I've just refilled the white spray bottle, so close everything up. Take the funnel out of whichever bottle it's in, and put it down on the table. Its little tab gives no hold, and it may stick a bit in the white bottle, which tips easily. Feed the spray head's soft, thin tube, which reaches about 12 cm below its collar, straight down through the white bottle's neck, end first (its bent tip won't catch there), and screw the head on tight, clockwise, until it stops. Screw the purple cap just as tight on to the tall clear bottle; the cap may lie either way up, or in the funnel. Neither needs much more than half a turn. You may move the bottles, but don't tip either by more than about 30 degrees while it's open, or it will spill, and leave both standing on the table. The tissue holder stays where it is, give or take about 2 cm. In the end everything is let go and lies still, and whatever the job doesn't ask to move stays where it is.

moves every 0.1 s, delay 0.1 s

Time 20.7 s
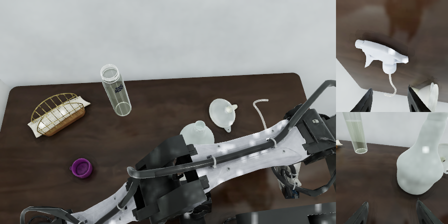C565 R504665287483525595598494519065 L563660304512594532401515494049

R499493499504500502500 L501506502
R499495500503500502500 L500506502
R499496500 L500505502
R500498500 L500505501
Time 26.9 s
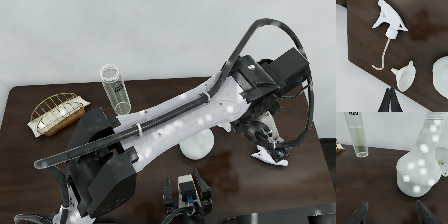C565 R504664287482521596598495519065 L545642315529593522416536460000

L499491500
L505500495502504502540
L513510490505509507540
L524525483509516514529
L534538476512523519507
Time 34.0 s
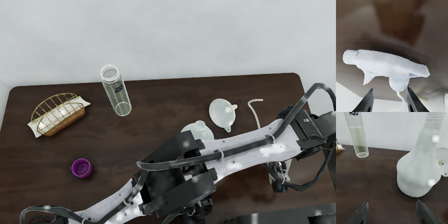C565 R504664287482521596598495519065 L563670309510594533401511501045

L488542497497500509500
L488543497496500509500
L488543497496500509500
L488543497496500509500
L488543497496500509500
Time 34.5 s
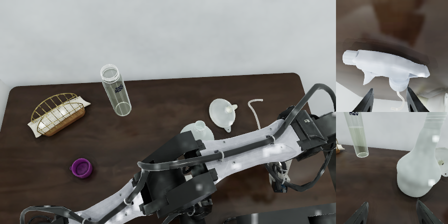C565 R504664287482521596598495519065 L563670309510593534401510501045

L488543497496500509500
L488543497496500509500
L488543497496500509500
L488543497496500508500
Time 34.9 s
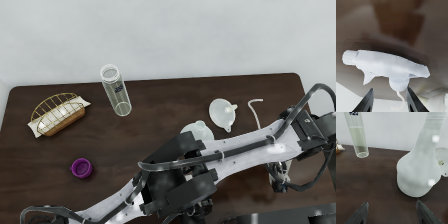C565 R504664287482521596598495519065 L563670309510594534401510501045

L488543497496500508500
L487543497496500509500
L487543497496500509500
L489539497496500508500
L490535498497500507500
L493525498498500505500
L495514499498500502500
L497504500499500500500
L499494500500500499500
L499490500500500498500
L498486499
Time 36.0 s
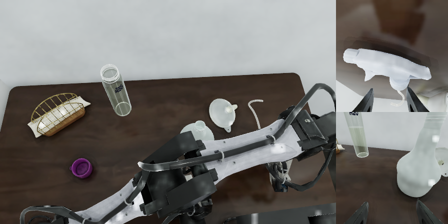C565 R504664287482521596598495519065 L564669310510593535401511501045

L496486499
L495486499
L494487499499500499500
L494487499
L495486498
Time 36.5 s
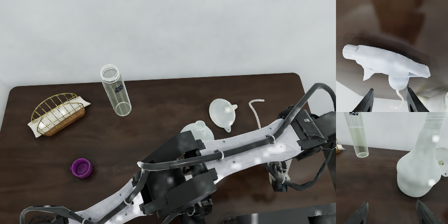C565 R504664287482521596598495519065 L563669310510593535401510501045

L496486497
L496486496
L496486496
L496486496
L496486496
L496486496
L497487497
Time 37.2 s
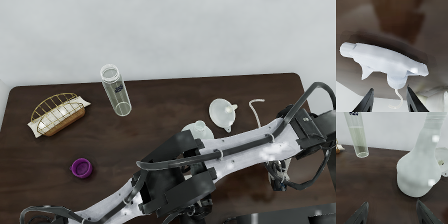C565 R504664287482521596598495519065 L563668310510593535401511501045

L497490497
L497491497
L497491497
L497491497
L497491497
L498491497
L498491497
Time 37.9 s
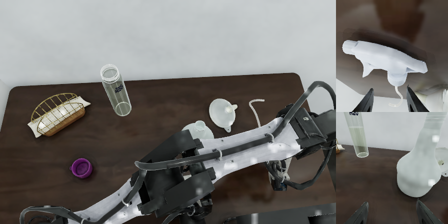C565 R504664287482521596598495519065 L563668310510593535401511501045

L498492497
L498494497
L498495497
L499495497
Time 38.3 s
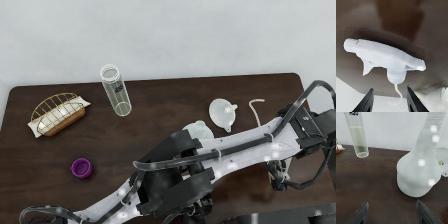C565 R504664287482521596598495519065 L562667310511593535401511501045

L499494497
L499494497
L499494497
L499494498
L499494497
L499494497
L499495497
L499494497
L499498497499500500500
L500500497
L500506497499500501500
L499512497499500502500
L498518497498500504500
L497524496498500505500
L497528496497500506500
L496531496497500506500
L497527497498500505500
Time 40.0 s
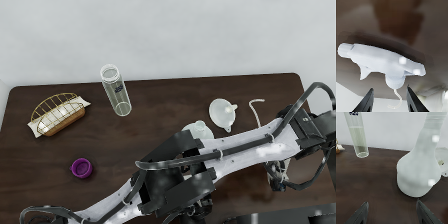C565 R504664287482521596598495519065 L562671310508594534400508501045

L498523497498500504500
L497523496498500504500
L497525496498500505500
L496526496498500505500
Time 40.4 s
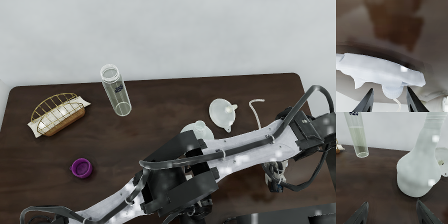C565 R504664287482521596598495519065 L561672310507594534400507501045

L496526496498500505500
L497524496498500505500
L497521496498500504500
L498519497498500503500
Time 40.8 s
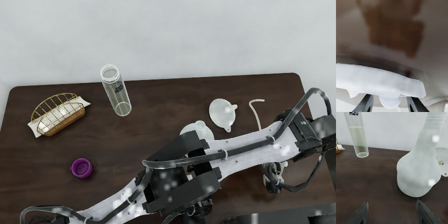C565 R504664287482521596598495519066 L560676309504594533400504501045

L499516497498500503500
L498515497498500503500
L499515497
L500515497
L500515497
L500515497
L500515497
L500515497
L499515497
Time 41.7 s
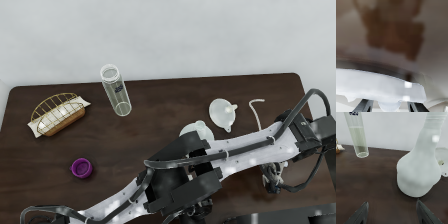C565 R504664287482521596598495519066 L561676309504594533400504501045

L498514497
L498514497
L498514497
L498514497499500502492
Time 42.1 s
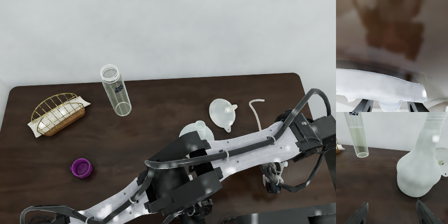C565 R504664287482521596598495519066 L561676309504594533400504501045

L498514496499500502492
L497514496498500502483
L497514496498501502483
L498514495498501502483
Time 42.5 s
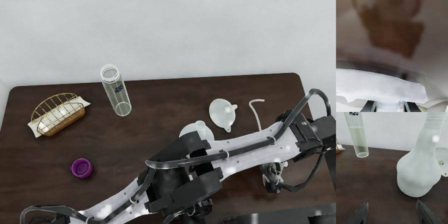C565 R504664287482521596598495519066 L561676310503594533400503501030

L498514495498501502483
L498514495498500502492
L498514495498500502492
L498514495498500502492
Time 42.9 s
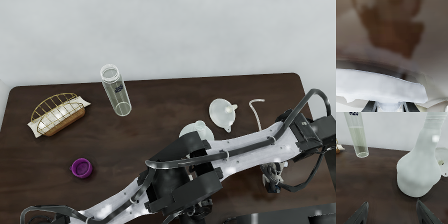C565 R504664287482521596598495519066 L561676310503594533400503501029

L498514495
L498514495
L498514495
L498514495
L498514495
L498514495
L498514496
L498514496
L498514495
L497509496
L497505496
L495492497
L495479498
L495465501498499498490
L498453505499498494490
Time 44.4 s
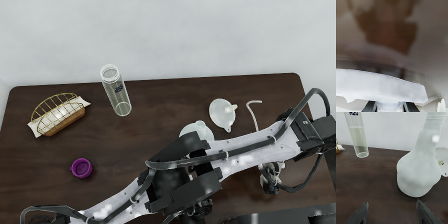C565 R504664287482521596598495519066 L558674308499595531400499501029

L494442507497493489490
L493428509495489484490
L488415509493484477490
L483411506490479473490
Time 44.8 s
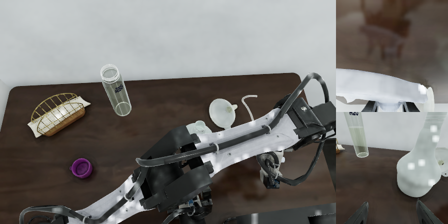C565 R504664287482521596598495519066 L554662311503597525400505492029

L474416500486476472490
L470423495484475472490
L465431488481475472490
L463433484480475472490
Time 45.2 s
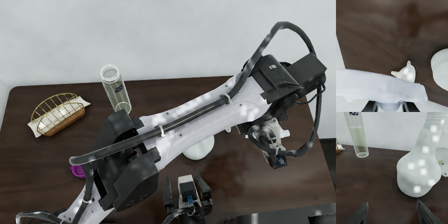C565 R504664287482521596598495519066 L544640313524596516410528466029

L459438482478475472490
L457442482477476472490
L454451482475477474490
L454457483474478475490
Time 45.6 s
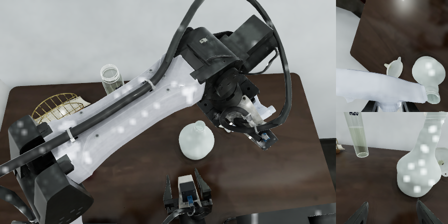C565 R504664287482521596598495519066 L528624310545589507432539438029

L455463483473478476490
L456466483472479476490
R501497501 L458467482472480475490
R501494502 L460467480472481474490
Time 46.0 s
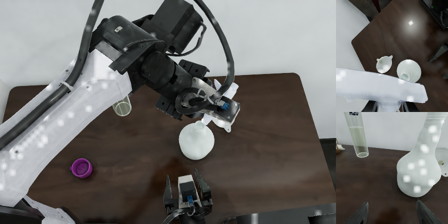C565 R504664287482521596598495519066 L512616310562578501460532414029

R504484507500502501500 L462467475473482472490
R508477511500504500500 L464466472474482471490
R514471514501506499500 L467465470475484470490
R517469515501506499500 L470465470477485469490
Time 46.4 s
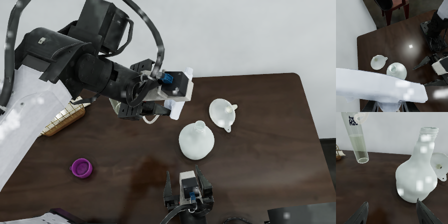C565 R505656289484520597599498517066 L497609306580560501489517402029

R518469515501505500500 L478470472480489473490
R520470515501505499500 L485474474484492477490
R519481511501504495500 L494481480490496483490
R515489508500503494500 L498487484494499489490
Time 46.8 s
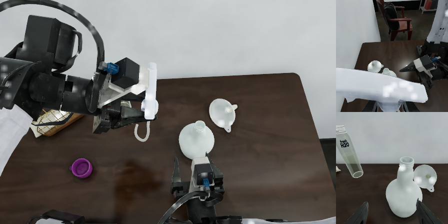C565 R510645294489518598599504510066 L490602301591542505504502400029

R509498504499501494500 L501491488496501493490
R506501503499501496500 L500493491498501495490
R503504502499500496500 L500495491499500496490
R503504502499500497500 L500495492499500497490
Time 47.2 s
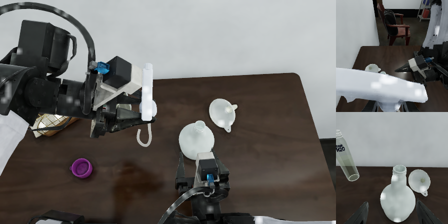C565 R512643294491518598600500510066 L490601300592539504504500400029

R503504501 L500496492499500497490
R503504501 L500496492500500497490
R503504501 L500496492500501497490
R503504501 L500496492500501497490
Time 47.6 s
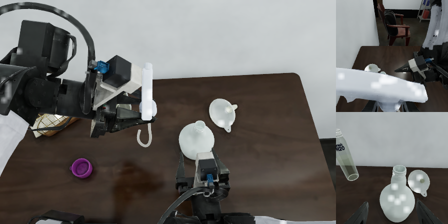C565 R512643294491518598600499510066 L490601300592538504504499400029

R503504501 L500495492500501497490
R503504501 L500495492500501497490
R503504501 L500496492500500497490
R502504501 L500496492500500497490
R501503501 L500496492
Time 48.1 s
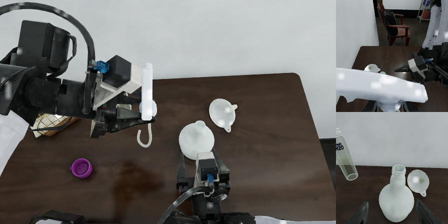C565 R513644295491518598600498509066 L490601300592538504504499400029

R500502501 L500496492
L499495492501501497490
L499496492501501497490
L500495492501501497490
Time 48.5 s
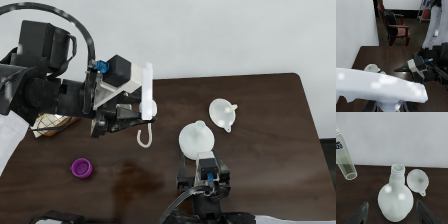C565 R513644295491518598600498509066 L490601300592538504505498400029

L500495492501501497490
L500496492501501497490
L500496492501501497490
L500496492
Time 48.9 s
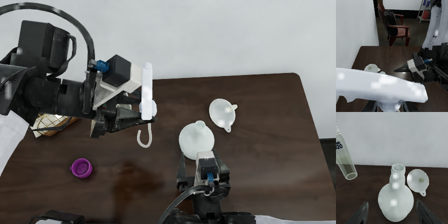C565 R513644295491519598600498509066 L490601300592538504505498400029

L500496492
L500496492
L500496493
L500496495
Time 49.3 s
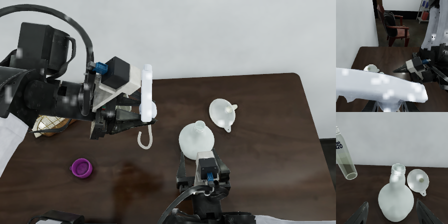C565 R513644295491519598600498510066 L490601299593536503504498400029

L500498498
hold
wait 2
R498501503501501500500
R496503505501502500500
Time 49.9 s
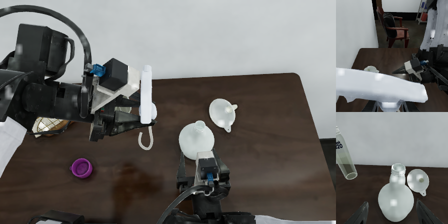C565 R512644295491518598600500509066 L490600298593536503504499400029

R494506513503505498500
R492508520505508497500
R498510523506509492500
R506510521505509487500
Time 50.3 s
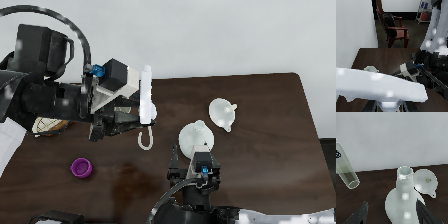C565 R508645300496514599599510503066 L490600298593536503504499400029

R510508517504509485500
R511506513503508486500
R511504510502507488500
R512504507501506490500
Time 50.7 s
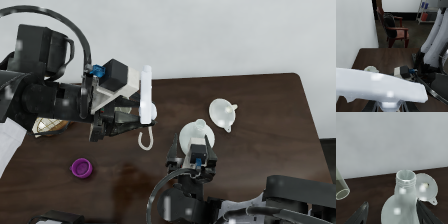C565 R510648307506508599600504493066 L490600298593536503504499400029

R510502506501505492500
R509502506501505494500
R507502504501504494500
R506502503501503495500
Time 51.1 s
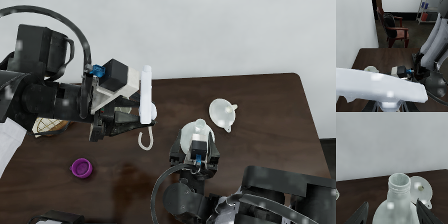C565 R512648309511506599599502489066 L490600298593536503504499400029

R506502503500503495500
R505502502500503495500
R503501501500502497500
R502502500500501497492
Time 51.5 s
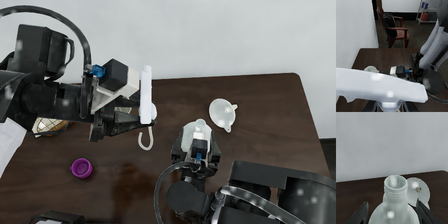C565 R513648310513505599599499487066 L490600298593536503504499400029

R502501500500501498492
R502501499499501498484
R501500500500501499484
R501497500501501502484
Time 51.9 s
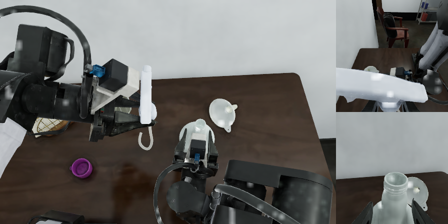C565 R514649310513506599599496487045 L490600298593536503504499400029

R500497500501501502484
R501500500500501500484
R500499500500501500484
R500499500500501500484
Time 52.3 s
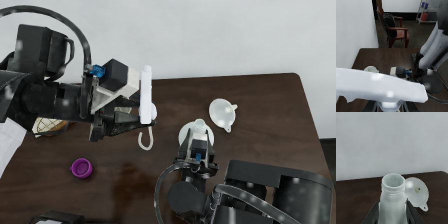C565 R514649310513505599599498487036 L490600298593536503504499400029

R500499500500501500492
R500499500500501500492
R500499500500501500492
hold
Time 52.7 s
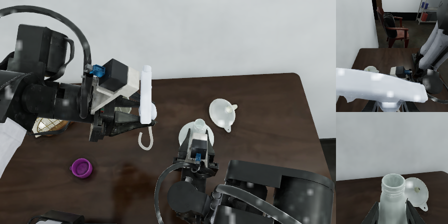C565 R514649310513505599599498487036 L490600298593536503504499400029

hold
hold
hold
hold
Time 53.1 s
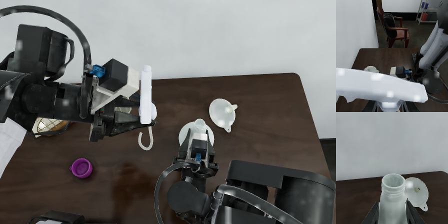C565 R514649310513505599599498487036 L490600298593536503504499400029

hold
hold
hold
hold
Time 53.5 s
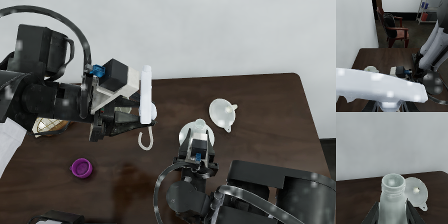C565 R514649310514505599599498486036 L490600298593536503504499400029

R499496500
R498492499
R488492495500496501490
R477492491501493503490
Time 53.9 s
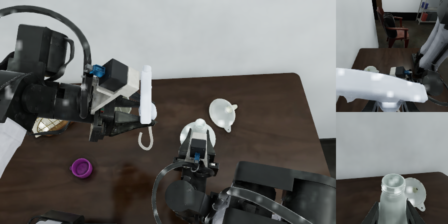C565 R515648309515506599599493486036 L490600298593536503504499400029

R466492488502490505490
R460493487502489506490
R459496486501489504490
R461498486500490502490
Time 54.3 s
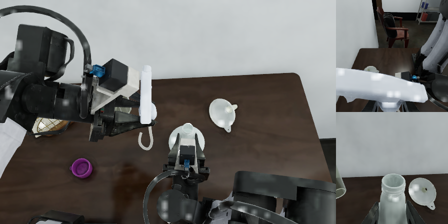C565 R504647305504505600600496497036 L490600298593536503504499400029

R472499490500493502490
R476499491500494503490 L500502500
R477500491500494503490 L500504500
R476499491500493504490 L500504500
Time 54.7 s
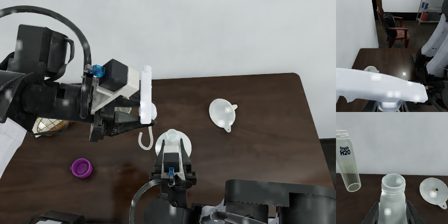C565 R497647302497505600600494503036 L490601298593536503504499400029

R478499492500494504490 L500503500
R483499494500495503490 L500502500
R483500495500495503490 L500503500
R484502495500495503490 L500504500
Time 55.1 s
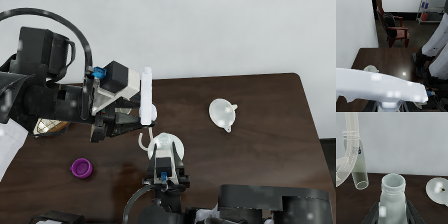C565 R493647300494505600600495507036 L490601298593536503504499400029

R483503495500495503490 L500505500
R483503495500495502490 L500505499
R484502495500495502490 L499504499
R487502496500495502490 L499503499
